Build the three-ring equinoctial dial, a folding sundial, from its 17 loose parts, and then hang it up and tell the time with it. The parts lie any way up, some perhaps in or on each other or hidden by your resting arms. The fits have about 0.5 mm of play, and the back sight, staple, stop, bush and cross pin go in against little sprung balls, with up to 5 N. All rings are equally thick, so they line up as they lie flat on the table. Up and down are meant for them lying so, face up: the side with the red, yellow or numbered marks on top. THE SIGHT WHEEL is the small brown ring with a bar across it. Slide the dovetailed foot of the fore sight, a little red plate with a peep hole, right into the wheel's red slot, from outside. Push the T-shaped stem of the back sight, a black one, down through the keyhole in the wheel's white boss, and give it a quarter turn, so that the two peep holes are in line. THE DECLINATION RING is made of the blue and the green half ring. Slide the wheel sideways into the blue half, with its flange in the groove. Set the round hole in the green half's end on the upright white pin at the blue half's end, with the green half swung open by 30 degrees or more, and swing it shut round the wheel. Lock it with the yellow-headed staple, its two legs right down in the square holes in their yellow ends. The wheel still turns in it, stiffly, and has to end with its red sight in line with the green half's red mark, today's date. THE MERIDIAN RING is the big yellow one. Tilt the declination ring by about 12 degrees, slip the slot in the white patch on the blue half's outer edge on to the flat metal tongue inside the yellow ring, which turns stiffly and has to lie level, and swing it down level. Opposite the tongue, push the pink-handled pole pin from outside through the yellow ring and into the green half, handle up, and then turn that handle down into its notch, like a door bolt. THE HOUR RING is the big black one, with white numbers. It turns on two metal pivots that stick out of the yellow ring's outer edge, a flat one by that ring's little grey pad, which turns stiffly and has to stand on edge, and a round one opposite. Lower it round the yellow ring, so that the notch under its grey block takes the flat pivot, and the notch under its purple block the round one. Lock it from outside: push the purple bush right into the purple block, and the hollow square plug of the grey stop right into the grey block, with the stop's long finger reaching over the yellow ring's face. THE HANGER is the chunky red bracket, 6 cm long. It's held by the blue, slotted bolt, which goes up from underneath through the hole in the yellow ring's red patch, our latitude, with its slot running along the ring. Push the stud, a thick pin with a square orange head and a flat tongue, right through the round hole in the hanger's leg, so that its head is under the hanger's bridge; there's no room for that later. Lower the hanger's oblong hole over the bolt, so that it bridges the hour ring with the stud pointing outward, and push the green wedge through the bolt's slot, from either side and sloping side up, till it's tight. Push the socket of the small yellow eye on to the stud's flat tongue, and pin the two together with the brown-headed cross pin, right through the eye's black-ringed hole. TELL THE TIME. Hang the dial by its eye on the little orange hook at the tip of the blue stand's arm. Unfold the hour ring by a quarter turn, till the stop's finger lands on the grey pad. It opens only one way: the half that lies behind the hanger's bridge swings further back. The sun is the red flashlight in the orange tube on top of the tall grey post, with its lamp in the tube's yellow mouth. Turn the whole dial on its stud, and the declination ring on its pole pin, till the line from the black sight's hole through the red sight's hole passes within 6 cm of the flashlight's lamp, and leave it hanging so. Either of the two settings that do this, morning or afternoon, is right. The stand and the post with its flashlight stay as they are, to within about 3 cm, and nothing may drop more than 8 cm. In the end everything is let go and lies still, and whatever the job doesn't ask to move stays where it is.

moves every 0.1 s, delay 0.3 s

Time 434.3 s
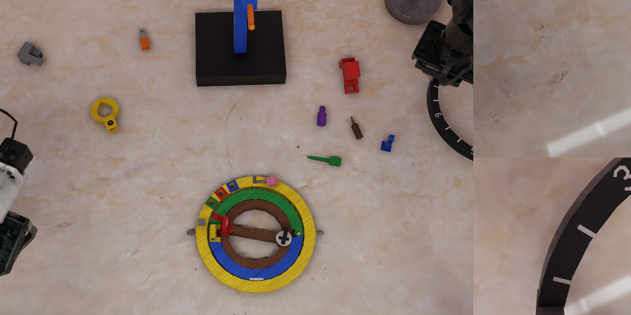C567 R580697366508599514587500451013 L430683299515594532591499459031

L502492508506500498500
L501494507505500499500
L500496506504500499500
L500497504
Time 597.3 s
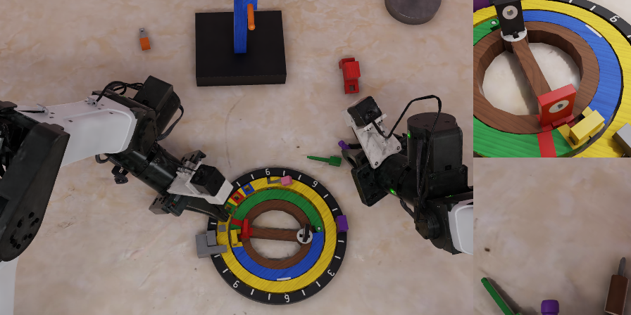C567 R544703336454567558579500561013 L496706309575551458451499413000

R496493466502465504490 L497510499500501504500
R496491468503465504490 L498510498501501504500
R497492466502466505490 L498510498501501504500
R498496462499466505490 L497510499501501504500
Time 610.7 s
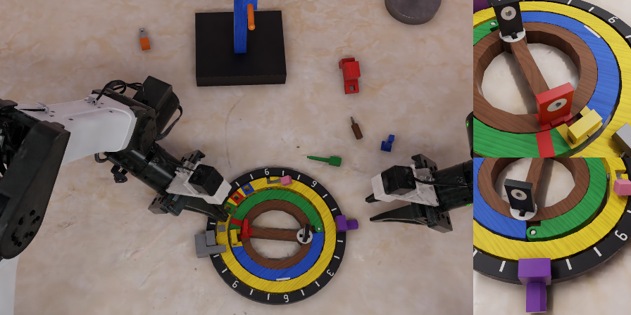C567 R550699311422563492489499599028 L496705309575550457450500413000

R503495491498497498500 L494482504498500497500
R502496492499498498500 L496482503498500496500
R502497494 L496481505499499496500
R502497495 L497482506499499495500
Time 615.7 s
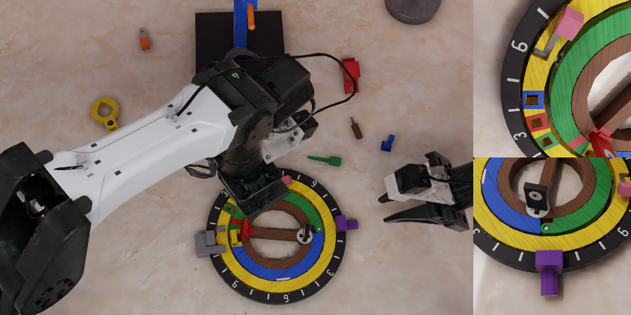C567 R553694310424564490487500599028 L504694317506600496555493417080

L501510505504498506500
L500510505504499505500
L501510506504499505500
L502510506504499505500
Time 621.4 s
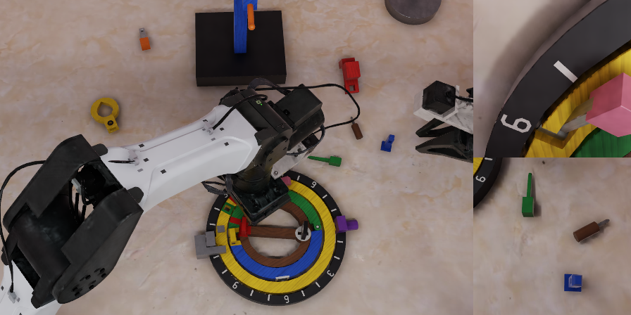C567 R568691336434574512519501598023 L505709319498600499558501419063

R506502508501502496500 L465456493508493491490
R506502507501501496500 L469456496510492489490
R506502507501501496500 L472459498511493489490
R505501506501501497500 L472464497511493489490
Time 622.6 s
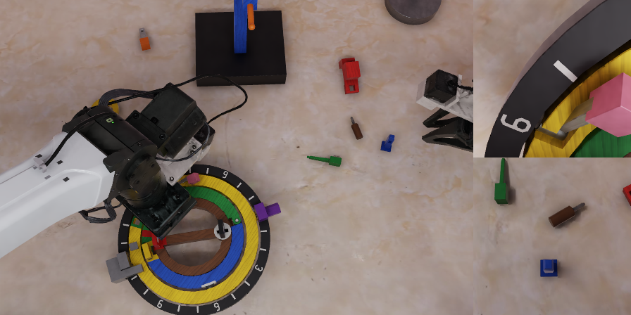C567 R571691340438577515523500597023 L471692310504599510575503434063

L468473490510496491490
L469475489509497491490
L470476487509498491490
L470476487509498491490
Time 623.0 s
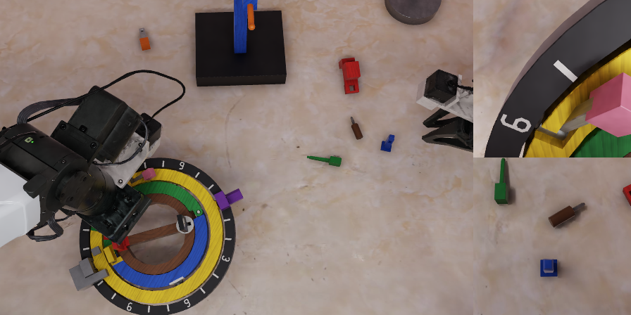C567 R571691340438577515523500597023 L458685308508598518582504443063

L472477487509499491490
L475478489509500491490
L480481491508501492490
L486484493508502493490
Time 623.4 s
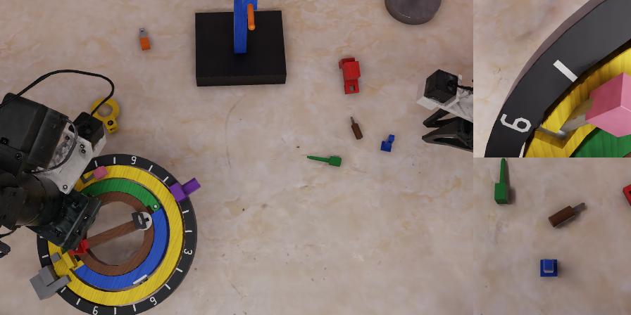C567 R571691340438577515523500597023 L445680305510596525587504451063

L491486494508503493490
L495486496508503493490
L500488498508504494490
L503489499507504495490
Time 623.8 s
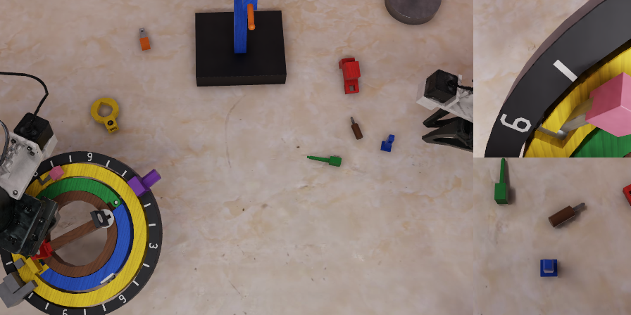C567 R571691340438577515523500597023 L435675303511595529591502458062

L503489500508504495490
L501488501508503495490
L500487502509502495490
L501487502509502495490
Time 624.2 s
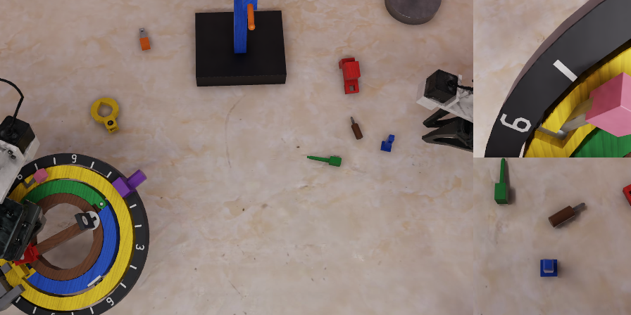C567 R571691340438577515523500597023 L431674301512595530591501459062

L502486502509502495490
L504487503509503495490
L507488503509504496490
L509488504509505496490
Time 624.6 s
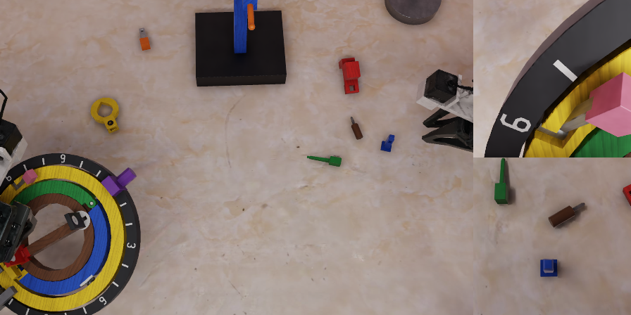C567 R571691340438577515523500597023 L428674301512594531592500462062

L509488505509504496490
L509489505508504496490
L509489505508504496490
L507490505508504497490
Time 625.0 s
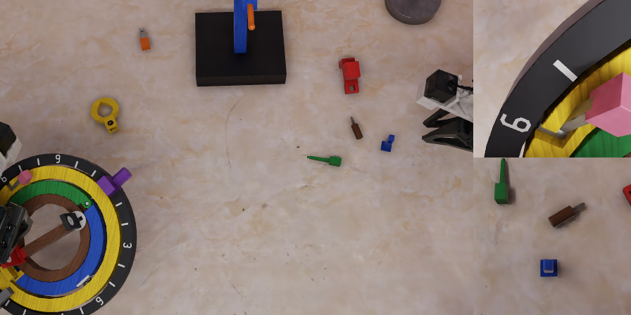C567 R571691340438577515523500597023 L428673300513594532593500462062

L505493505506503498490
L503496505504501499490
L501499504
L500500503
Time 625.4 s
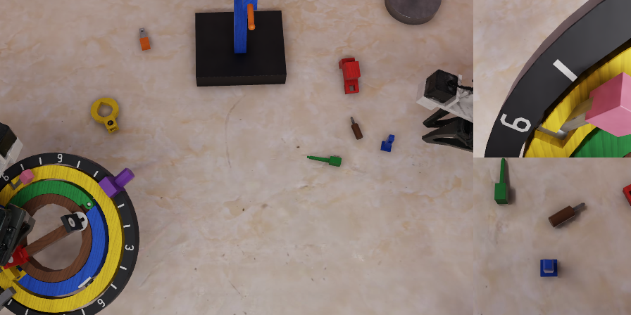C567 R571691340438577515523500597023 L429671300516592536591500460062

hold
hold
hold
hold
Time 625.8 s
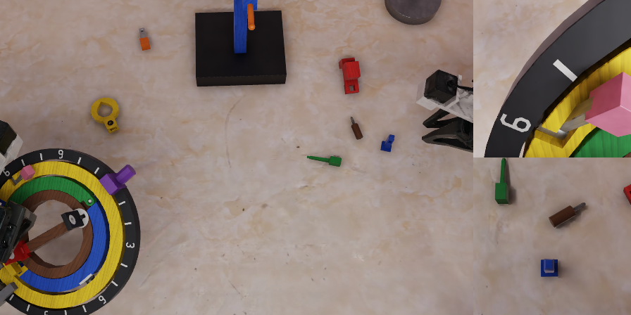C567 R571691339438577515523500597023 L430670301517591538591500459062

hold
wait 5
R495506503
R490513505
R485519506
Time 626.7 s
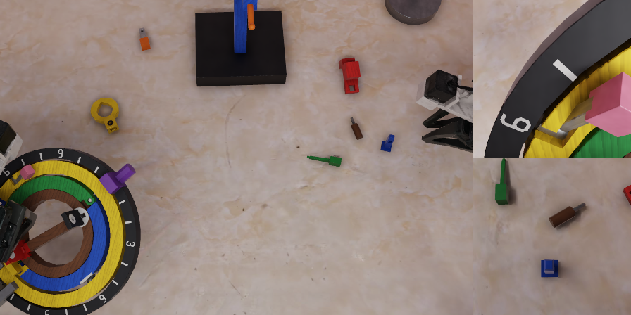C567 R571691340438577515523500597023 L430671302517591538591500459062

R481523507
R482523507
R485520508
R492513508
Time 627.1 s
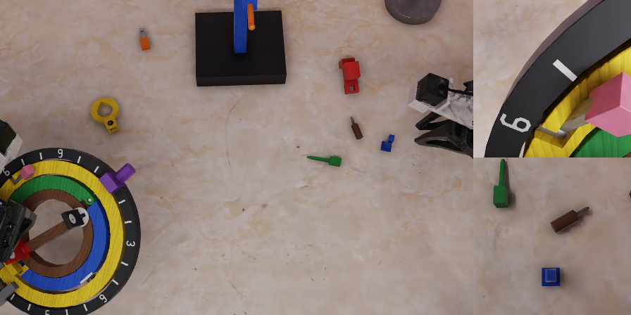C567 R568695340438577514523500597023 L430671302517591538591500459062

R494510508
R494509508
R492510506
R492511504
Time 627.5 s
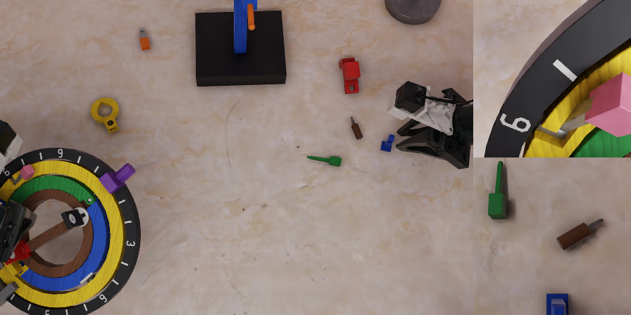C567 R564700340438577514523500597023 L430671302517591538591500459062

R495508504
R495508504
R495508504
R495508503
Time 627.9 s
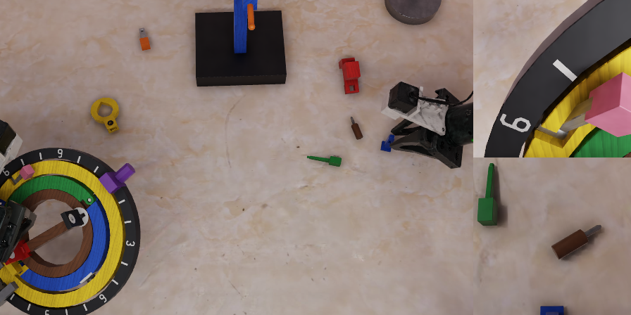C567 R562702341438577515523500597023 L430671302517591538591500459062

R494509503
R494509503
R495508502
R497506502
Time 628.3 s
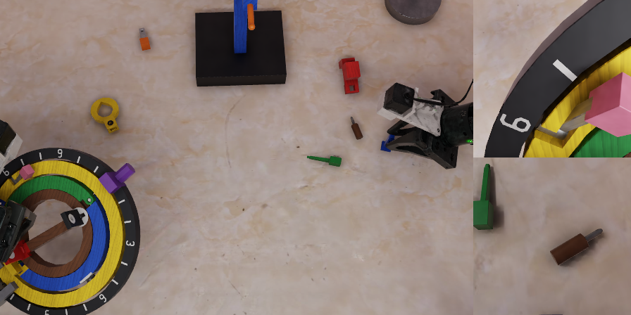C567 R561703342438577515523500597023 L430671302517591538591500459062

R499504502
R499503502
R499503502
R499503502
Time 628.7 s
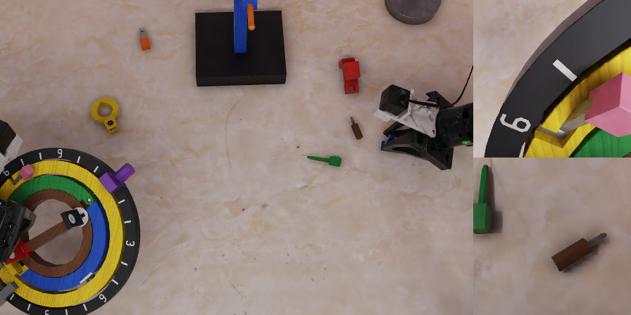C567 R560705342438577515523500597023 L430671302517591538591500459062

R499503501
R499502501
hold
hold
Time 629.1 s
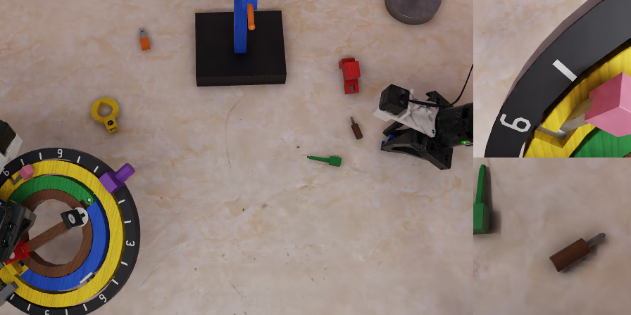C567 R560705342438577515524500597023 L430671302517591538591500459062

hold
hold
R501501500500499500478
R501501500500499500478
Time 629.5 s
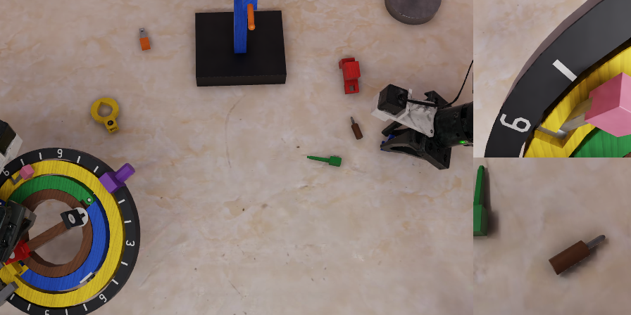C567 R559705342438577515524500597023 L430671302517591538591500459062

R501500500500499500493
R501500500500500500493
R501500500500500500493
R500494499499500500493
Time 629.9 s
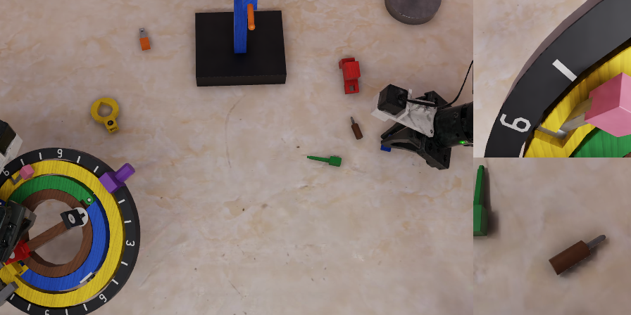C567 R559705342438577515524500597008 L430671302517591538591500459062

R500489498
R499478500
R498468503501500499493
R484469499
R470473493503499499493
R473480491
R472487489502500500493
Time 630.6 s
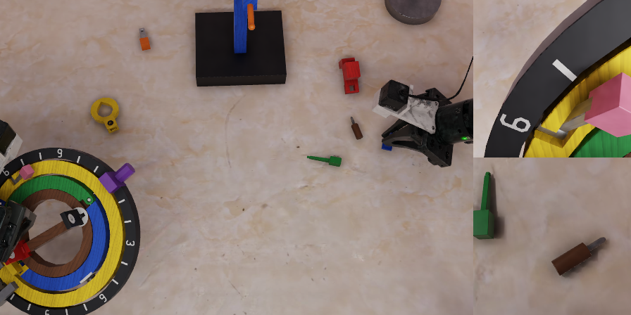C567 R559704342437577513524503597008 L430671302517591538591500459062

R472491490503500500493
R466491489503500499493
R471488494505500499493
R471487497506501500493
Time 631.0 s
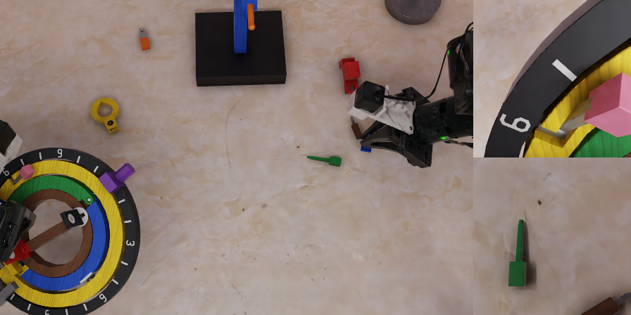C567 R549699338437577510519503598008 L430671302517591538591500459062

R470488496505501500493
R465489493505501500493
R471488495505500500493
R472487496505501500493
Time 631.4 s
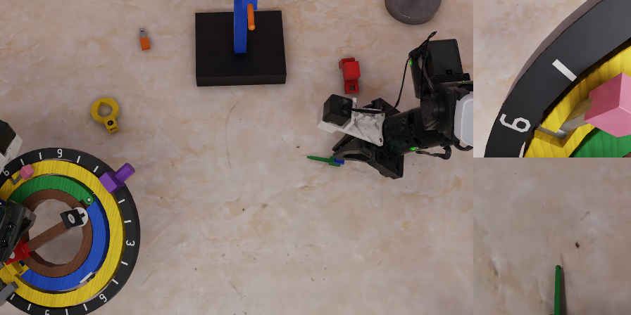C567 R538699334437577507516504599008 L430671302517591538591500459062

R470487496505501501493
R464488493505501501493
R470488494505501501493
R470487496506502501493
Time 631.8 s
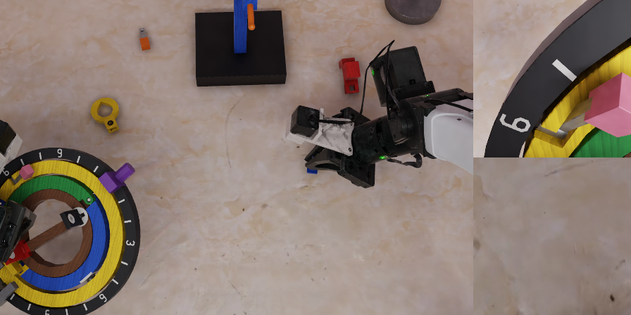C567 R527700330437578504512504599008 L430671302517591538591500459062

R468486497506502502493
R462486495506501502493
R469486497506501502493
R469486498506501502493
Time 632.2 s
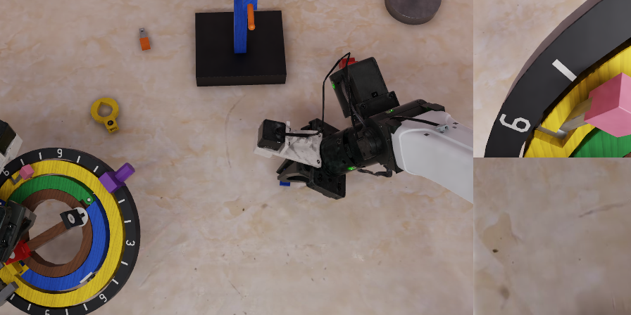C567 R516700325438578501509505599008 L430671302517591538591500459062

R467486499505501502493
R460486498505501503493
R465487501505501503493
R466490501505501503493
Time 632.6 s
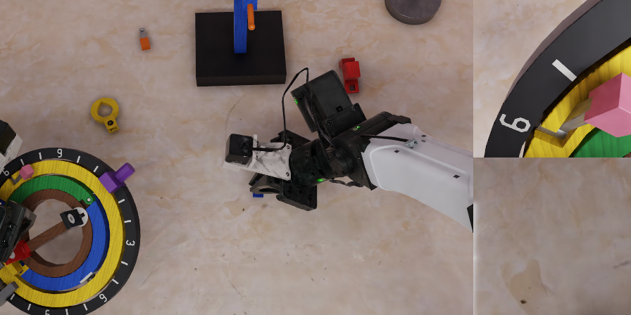C567 R506700320438579499505505600008 L430671302517591538591500459062

R464491500505501503493
R458490499505500503493
R464489500505500504493
R468491503505501504493
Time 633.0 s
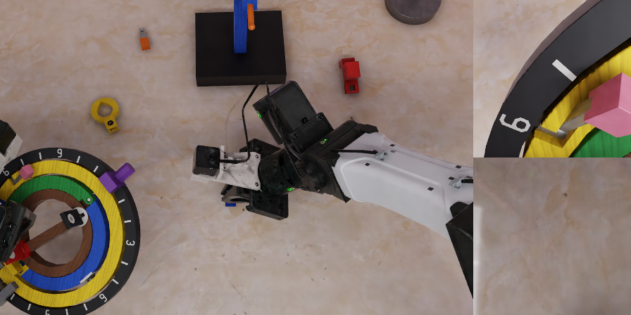C567 R495699316438578497501504600008 L430671302517591538591500459062

R473494504505502504493
R473495505505502504493
R479499505505501504493
R486500508505502504493
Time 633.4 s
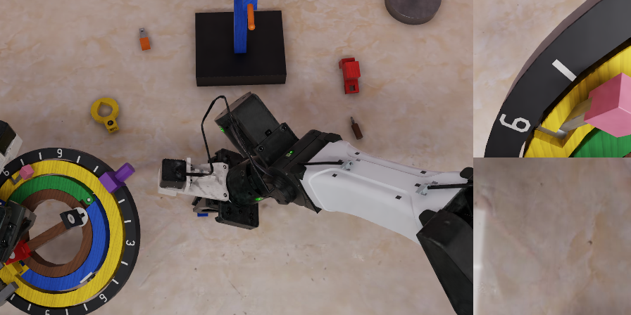C567 R485700312438578496498504600008 L430671302517591538591500459062

R491501511505503504493
R493499511504503503493
R494500509504502503493
R495502508504502503493
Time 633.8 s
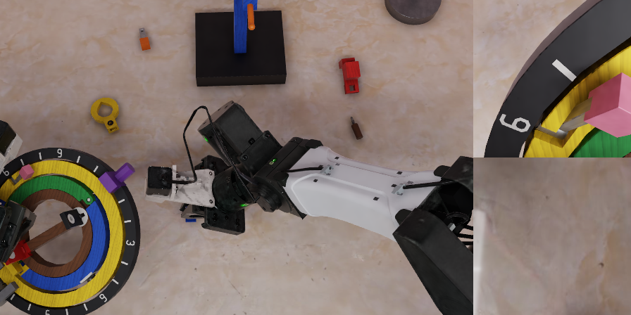C567 R481702311438578495497503600008 L430671302517591538591500459062

R495501508504502503493
R496502507504502503493
R497503506503502502493
R498502506503502502493
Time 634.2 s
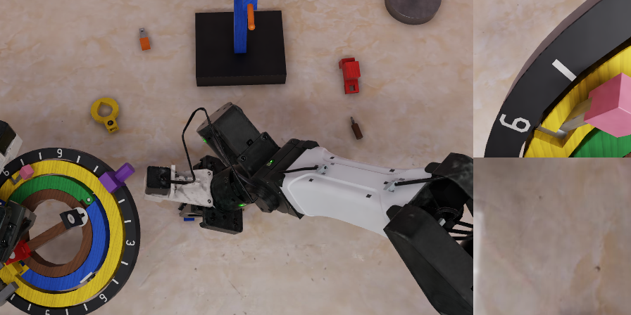C567 R481704312438578496497503600008 L430671302517591538591500459062

R498499506503502502493
R499499505503502501493
R499499505502502501493
R499500505502502501493
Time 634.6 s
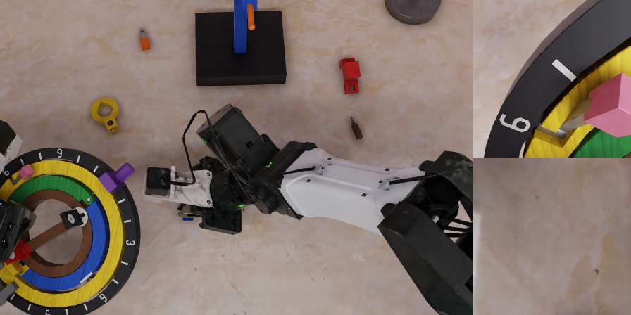C567 R480706312437578496497502600008 L430671302517591538591500459062

R499499505502502501493
R499499504502502501493
R500499503
R500500502
hold
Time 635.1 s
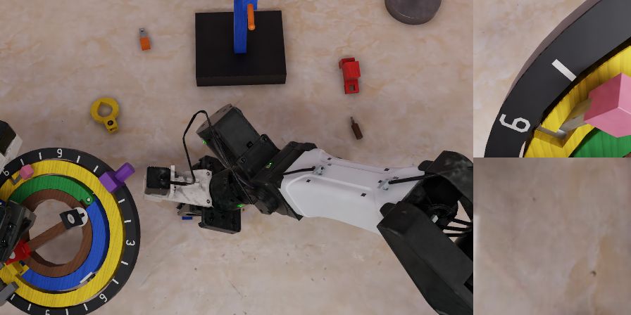C567 R480706313436577497497501600008 L430671302517591538591500459062

hold
hold
hold
hold
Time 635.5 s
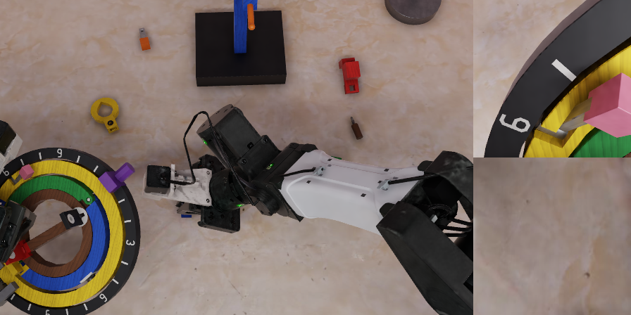C567 R480706313436577499499500600008 L430671302517591538591500459062

R501500500500500500515
R501500500500500500515
R501499499500500500513
R499497500
R498496500
R498496500
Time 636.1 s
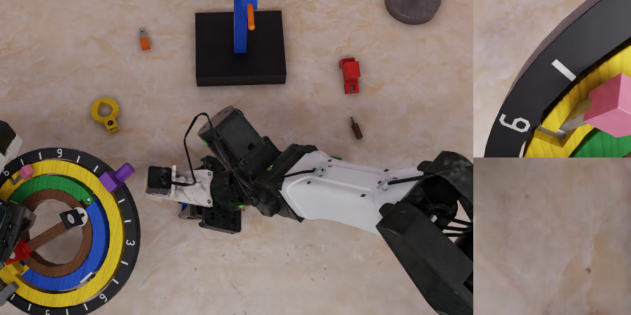C567 R480706313436577499499500600021 L430671302517591538591500459062

R503493500
R508489500499499500500
R513481500500500501500
R516473502
R515466501502504504500
R513465499503508505500
R509472491503513505500
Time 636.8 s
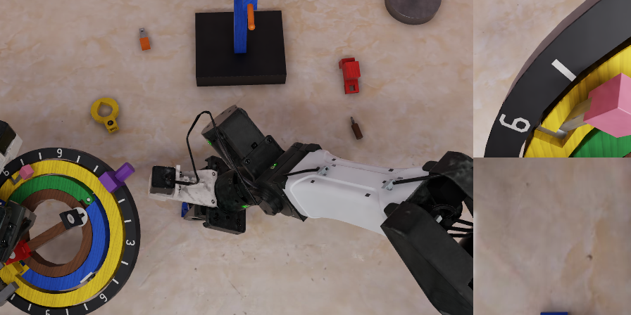C567 R483706313438578499500502600022 L430671302517591538591500459062

R506477490503519505500
R501479490504523506500
R498478491504526507500
R498476494505528508500
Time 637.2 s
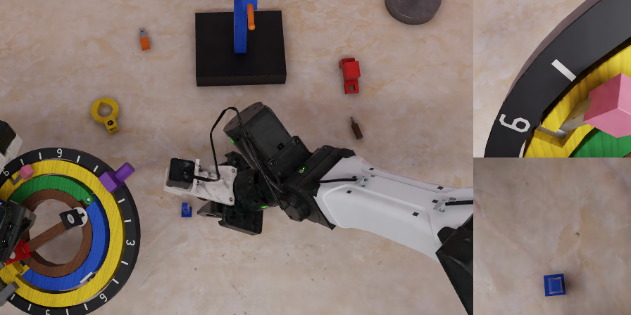C567 R488698311436577506509500600022 L430671302517591538591500459062

R499475497506530509500
R500475497506531509500
R501475498506531509500
R502475498506532509500
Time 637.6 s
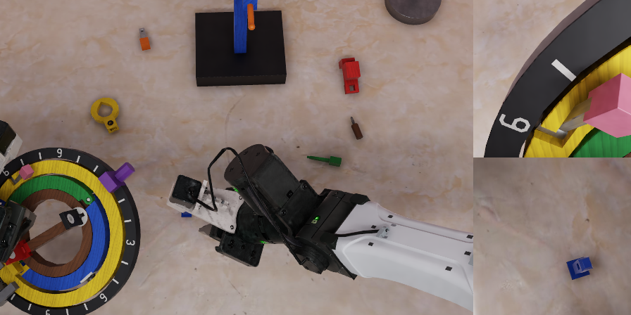C567 R490695304438576521530498595022 L430671302517591538591500459062

R504475498506532509500
R506476497506532509500
R508477496506532509500
R511480495505532508500
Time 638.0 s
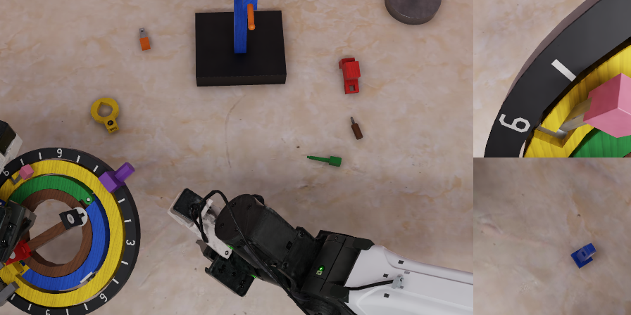C567 R489690298442572538552497585022 L430671302517591538591500459062

R512481496505531507500
R510481501505526506500
R506477501506524508500
R503476498506524508500
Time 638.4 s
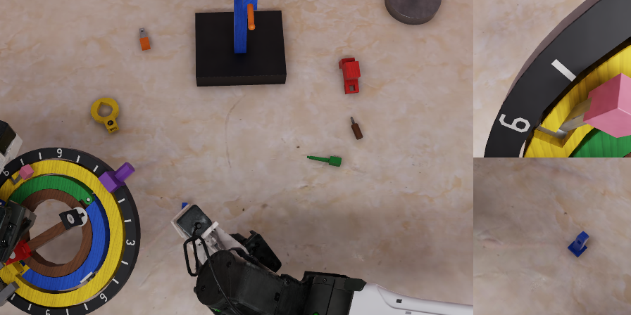C567 R490687293451568554572496570022 L430671302517591538591500459062

R501479496505520507500
R501482498505517505500
R504489503504513503500
R504493505504509501500
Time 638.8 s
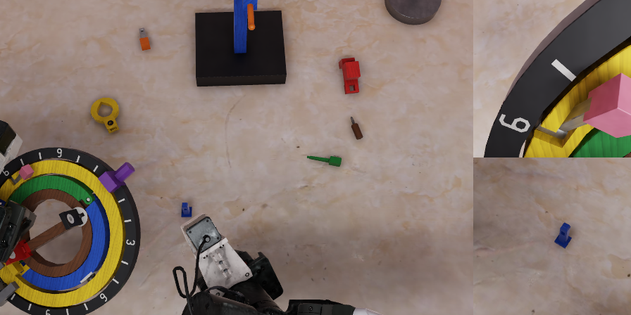C567 R491683289459564565584499554022 L430671302517591538591500459062

R503494505504506501500
R500493505504504501500
R499492504503503501500
R498493504503503501500
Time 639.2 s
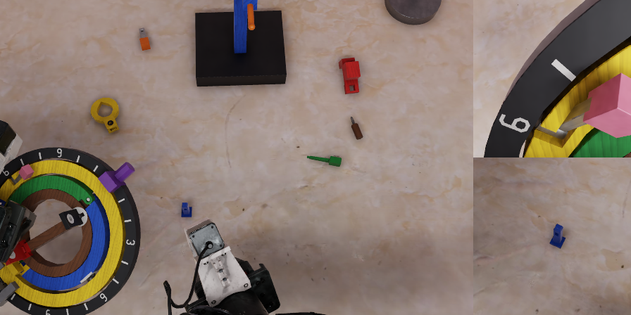C567 R492681288464562569589500546022 L430671302517591538591500459062

R498493503503502501500
R498496502
R499498501
hold
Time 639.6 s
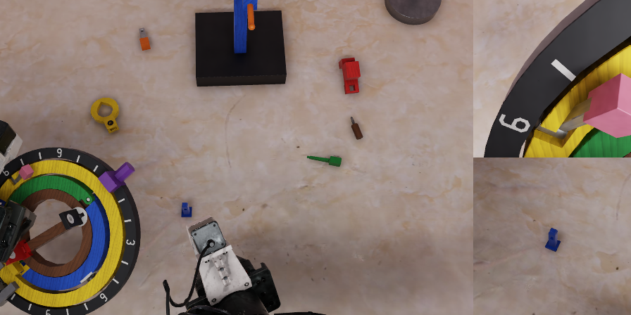C567 R492680289466561571590500544022 L430671302517591538591500459062

hold
hold
hold
L505503505496496501490
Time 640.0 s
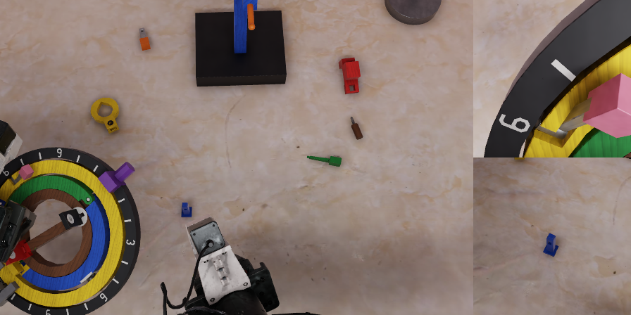C567 R492679290467560573590499543022 L430671302517591538591500459062

L511507510493492502490
L520512517490488503490
L524511524491484505490
L515502524497485505490
L517501524500484506490
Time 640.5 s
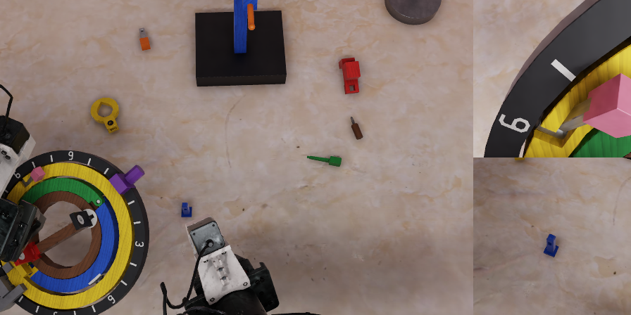C567 R492679290466560573590499543022 L433674301516594531591498459062

L521502522501484507490
L523503520501487507490
L526505518501488506490
L528505517502488506490
